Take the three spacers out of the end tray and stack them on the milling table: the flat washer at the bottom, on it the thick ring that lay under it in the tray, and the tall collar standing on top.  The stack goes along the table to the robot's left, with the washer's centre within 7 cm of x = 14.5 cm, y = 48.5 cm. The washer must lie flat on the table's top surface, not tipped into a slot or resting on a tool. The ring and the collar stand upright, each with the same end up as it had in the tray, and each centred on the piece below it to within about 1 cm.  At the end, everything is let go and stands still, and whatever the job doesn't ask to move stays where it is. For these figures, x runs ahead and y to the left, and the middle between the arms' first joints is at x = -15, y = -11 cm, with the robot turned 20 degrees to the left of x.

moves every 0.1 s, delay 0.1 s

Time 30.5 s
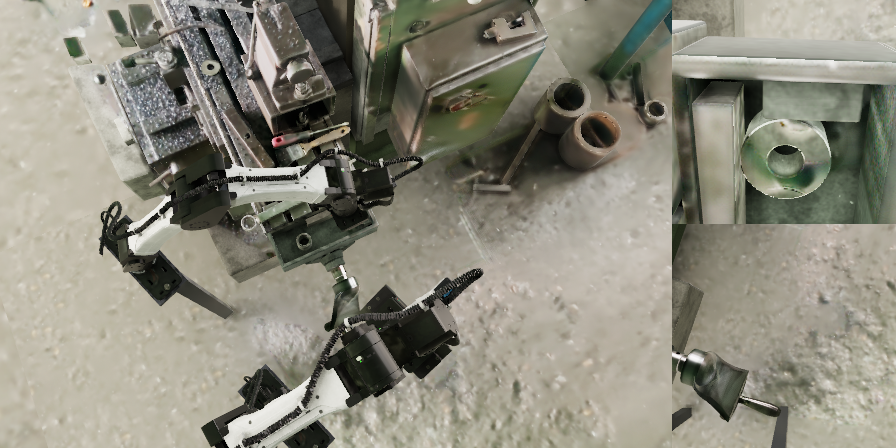C575 R534746275530589534570504428094 L507815339509599506544501410025

L503500498
hold
hold
hold
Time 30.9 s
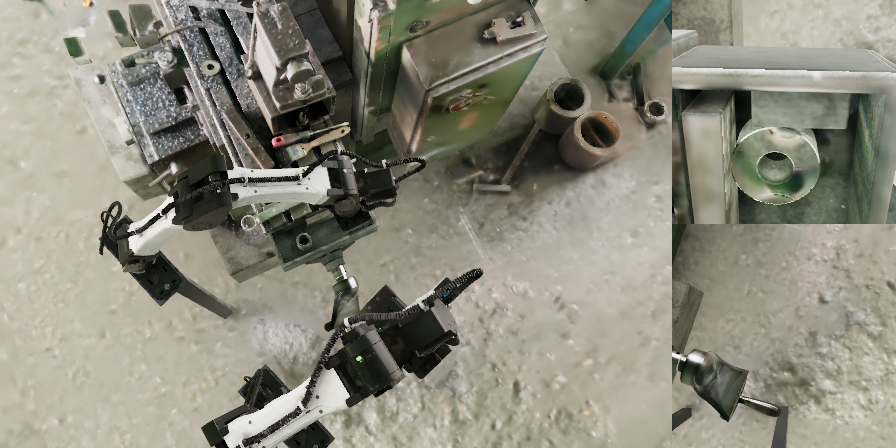C575 R534746275530589534570504428094 L508816339509599506544502410025

hold
L503506500
L505512499
L507516498
L509516498
L511512499
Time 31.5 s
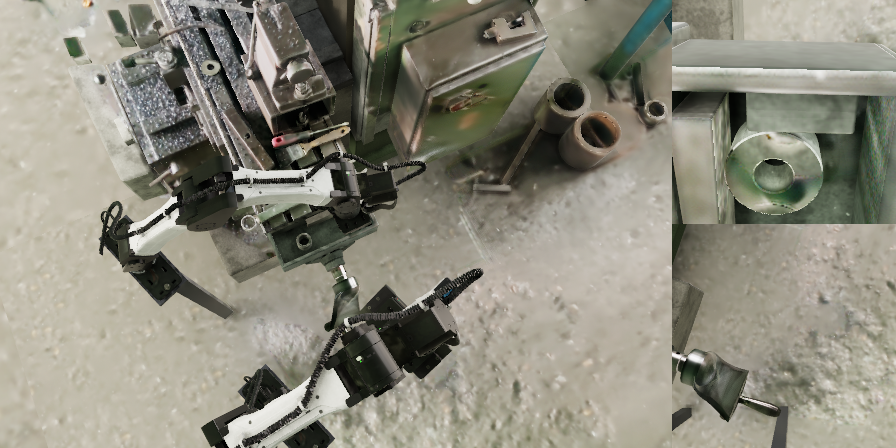C575 R534746275530589534570504428094 L507820338505600505543503410025

L512508500500500496500
L512505501501499495500
L512505502501499495500
L512506502501499495500
